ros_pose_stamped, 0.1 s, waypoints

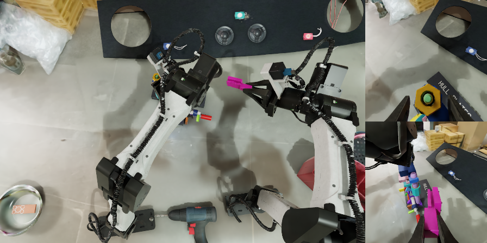R 328 -211 295, 57 74 -36, 79 -62 -1, 16. L 419 40 249, 65 46 -60, 55 -84 -5, 50. Camera 87 17 829, 30 -5 -95, -15 -99 0
right_pose: {position: {x: 0.3283, y: -0.2115, z: 0.2946}, orientation: {x: -0.743, y: -0.358, z: -0.507, w: 0.252}}
right_gripper: {position: 0.0157}
left_pose: {position: {x: 0.4191, y: 0.0399, z: 0.2487}, orientation: {x: -0.861, y: -0.244, z: -0.421, w: 0.150}}
left_gripper: {position: 0.0495}

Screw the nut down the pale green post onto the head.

right_pose: {position: {x: 0.3282, y: -0.2113, z: 0.2948}, orientation: {x: -0.740, y: -0.363, z: -0.507, w: 0.253}}
right_gripper: {position: 0.0000}
left_pose: {position: {x: 0.4226, y: 0.0418, z: 0.2613}, orientation: {x: -0.840, y: -0.261, z: -0.449, w: 0.155}}
left_gripper: {position: 0.0501}
